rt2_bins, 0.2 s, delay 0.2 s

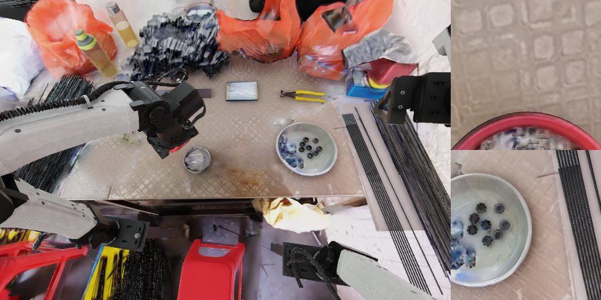R 279 -348 306, 47 -1 -88, 0 -100 2, 94. L 279 140 85, 21 15 -97, 71 -70 4, 77. Camera 42 -73 593, 40 11 -91, 13 -99 -6

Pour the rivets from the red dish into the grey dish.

0 128 128 128 128 128 128 0 124 116 128 114 138 130 159
